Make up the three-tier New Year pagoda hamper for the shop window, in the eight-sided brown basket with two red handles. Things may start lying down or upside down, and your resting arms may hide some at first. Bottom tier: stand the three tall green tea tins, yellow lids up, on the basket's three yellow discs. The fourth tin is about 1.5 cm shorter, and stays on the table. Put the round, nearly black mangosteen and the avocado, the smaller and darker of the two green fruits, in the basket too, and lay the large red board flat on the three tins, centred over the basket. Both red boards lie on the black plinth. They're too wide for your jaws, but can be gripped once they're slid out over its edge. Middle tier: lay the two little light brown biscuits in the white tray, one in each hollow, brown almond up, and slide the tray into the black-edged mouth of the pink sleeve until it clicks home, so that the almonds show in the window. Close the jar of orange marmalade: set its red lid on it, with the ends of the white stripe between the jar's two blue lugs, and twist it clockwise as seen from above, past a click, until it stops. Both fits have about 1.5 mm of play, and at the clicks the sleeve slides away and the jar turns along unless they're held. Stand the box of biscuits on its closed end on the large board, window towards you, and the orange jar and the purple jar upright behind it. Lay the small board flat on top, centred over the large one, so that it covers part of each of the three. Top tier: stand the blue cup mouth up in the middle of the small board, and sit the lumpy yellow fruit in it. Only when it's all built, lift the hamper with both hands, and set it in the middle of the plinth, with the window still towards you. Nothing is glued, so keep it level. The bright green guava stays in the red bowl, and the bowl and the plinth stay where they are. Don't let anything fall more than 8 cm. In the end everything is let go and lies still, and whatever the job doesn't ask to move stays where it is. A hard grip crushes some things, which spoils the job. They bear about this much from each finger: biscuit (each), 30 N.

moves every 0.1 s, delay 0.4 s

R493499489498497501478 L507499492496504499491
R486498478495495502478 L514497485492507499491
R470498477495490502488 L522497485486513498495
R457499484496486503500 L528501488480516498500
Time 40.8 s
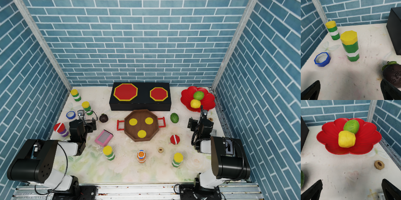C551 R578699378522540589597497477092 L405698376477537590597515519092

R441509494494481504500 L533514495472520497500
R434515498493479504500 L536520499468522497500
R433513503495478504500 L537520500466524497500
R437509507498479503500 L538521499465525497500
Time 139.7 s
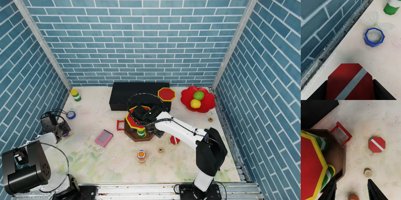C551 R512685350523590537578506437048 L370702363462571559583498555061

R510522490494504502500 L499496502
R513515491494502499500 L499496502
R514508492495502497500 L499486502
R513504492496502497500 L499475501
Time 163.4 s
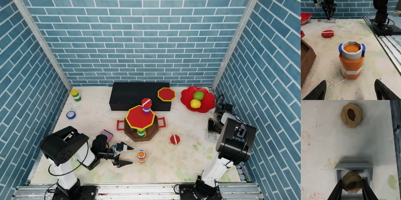C551 R600713366506597525597500477029 L480709322596526499499500400074

R500498500
R500498500
R500498500
R500498500
R500498500
R500498500
R500498500
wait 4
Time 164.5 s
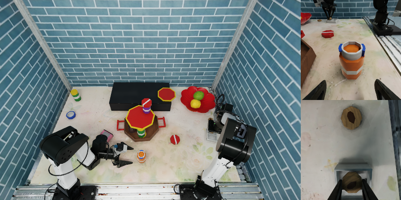C551 R600713366506596526597500477029 L480709322596526499499500400074

R500500498499500501500
R501501497498500501500
R501501498
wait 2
R502500502
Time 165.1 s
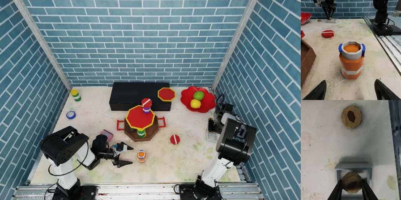C551 R600713366506596526597500477029 L480709322596526499499500400074

R502500502
R502500502
R502500502
R501500502
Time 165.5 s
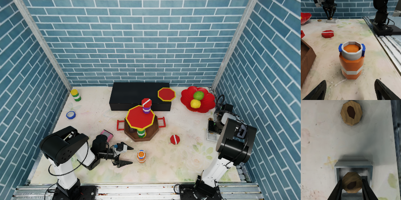C551 R600713365505597524597500477029 L480709322596526499499500400074

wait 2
R499502500
R499502500
R499502500
R499502500
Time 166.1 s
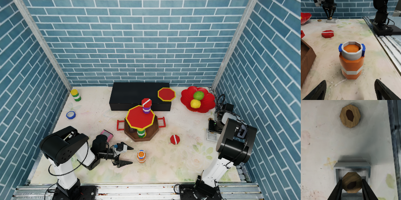C551 R600712366506597525597500477029 L480709322596526499499500400074

R499502500
hold
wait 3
R500502500
R500503500
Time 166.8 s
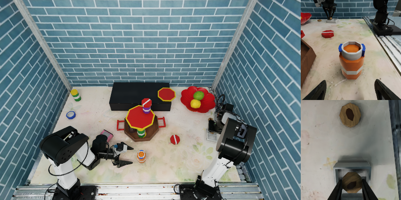C551 R600713365505597524597500477029 L480709322596526499499500400074

R500505500
R500506501
R500508501
R500510501
R500510500
R499511499
R498510497
R498509496
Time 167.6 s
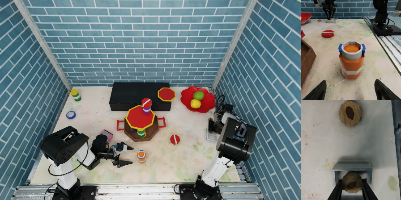C551 R600714366505597524597501477029 L480709322596526499499500400074

R498507496
R498506496
R498506496
R498506496
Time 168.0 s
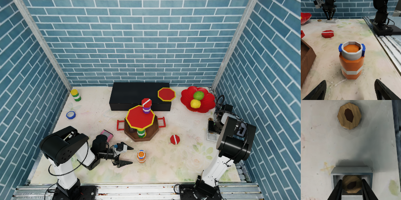C551 R601715366505597525597500477029 L480709322596526499499500400074

R498505496
R499503498
hold
hold
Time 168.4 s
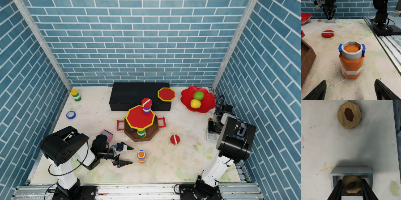C551 R601716366505597525597500477029 L480709322596526499499500400074

hold
hold
R499500499500500500514
R499500499500500500507
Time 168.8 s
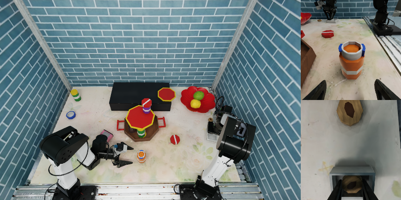C551 R600717366505597524597500477029 L480709322596526499499500400074

hold
hold
hold
hold
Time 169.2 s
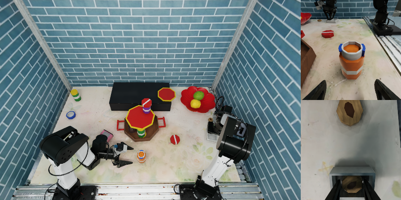C551 R600717365505597524597500477037 L480709322596526499499500400074

hold
R500491500
R500483500
R499476499499500500500
R499469499
R499462498500497500500
R497460495499494500500
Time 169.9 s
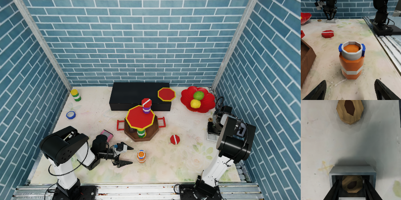C551 R600717365505597524597500477037 L480709322596526499499500400074

R500456511500484501500
R504453528500477502500
R510462545502473501500
R512480549500473501500
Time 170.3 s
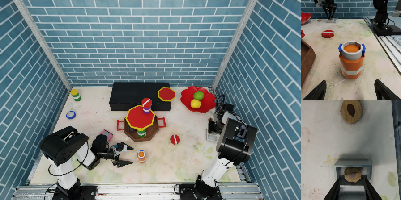C551 R600713364504597523597501477037 L480709322596526499499500400074

R509507538498478501510
R508520531499482500510
R503526516498489500506
R501524508499494500500
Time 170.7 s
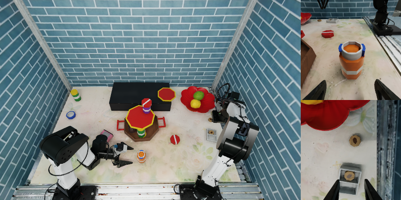C551 R603697376501596529600499498037 L480709322596526499499500400074

R501513507501497500500
R501506505
R500504503
R499505501
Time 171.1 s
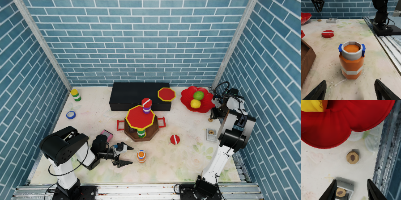C551 R606703384496597525599500513046 L480709322596526499499500400074

R498505500
R498505500
R498505499
R499504499
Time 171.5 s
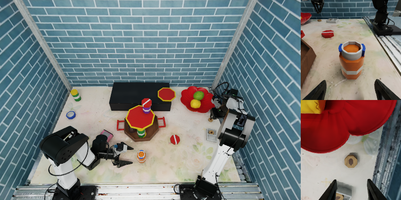C551 R607705386497596527599499514046 L480709322596526499499500400074

hold
hold
hold
hold
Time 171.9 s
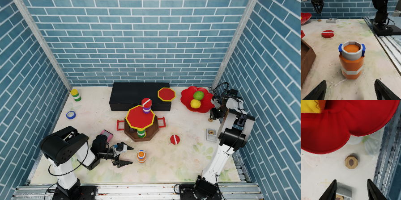C551 R607706386496596527599500515046 L480709322596526499499500400074

R502507505500501499500
R503515510501502498500
R502523510
R500526509500501499500
R498522506
R499518506500500499500
R499511505
